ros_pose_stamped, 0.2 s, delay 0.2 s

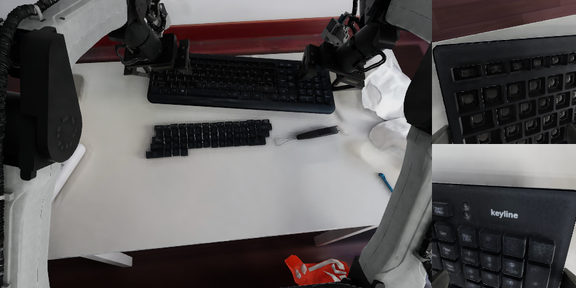R 455 -298 47, 12 31 -94, -12 -94 -32, 94. L 500 40 54, 14 -32 -94, -18 -94 29, 94. Camera 55 -2 608, 42 -8 -90, -10 -99 4
right_pose: {position: {x: 0.4546, y: -0.2980, z: 0.0465}, orientation: {x: -0.983, y: 0.067, z: -0.051, w: 0.160}}
right_gripper: {position: 0.0940}
left_pose: {position: {x: 0.5004, y: 0.0404, z: 0.0538}, orientation: {x: 0.981, y: -0.080, z: 0.083, w: 0.156}}
left_gripper: {position: 0.0940}

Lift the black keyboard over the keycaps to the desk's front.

right_pose: {position: {x: 0.4308, y: -0.2531, z: 0.1003}, orientation: {x: -0.974, y: 0.033, z: -0.075, w: 0.213}}
left_pose: {position: {x: 0.4613, y: 0.0114, z: 0.1089}, orientation: {x: 0.962, y: -0.110, z: 0.109, w: 0.225}}
